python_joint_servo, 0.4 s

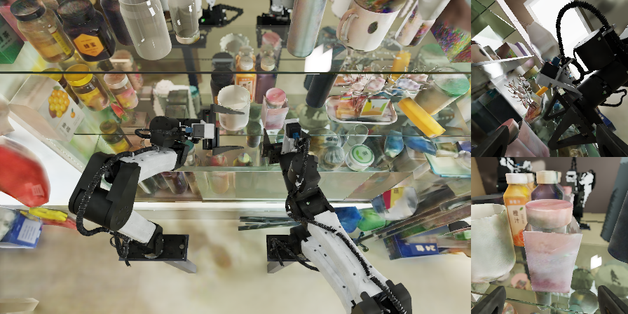R joints 22 36 17 16 12 1, 287 -154 332, 98 16 -5, 16 -99 0, 86. L joints -21 89 40 84 74 2, 240 -36 401, -13 -98 16, -82 2 -57, 82. Camera -129 -29 951, 47 1 -88, 1 -100 0
right.servo_j([0.378, 0.629, 0.293, 0.278, 0.208, 0.014])
right.gripper.move(0.086)
left.servo_j([-0.369, 1.553, 0.693, 1.471, 1.290, 0.028])
left.gripper.move(0.082)

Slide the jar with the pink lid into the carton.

finish()
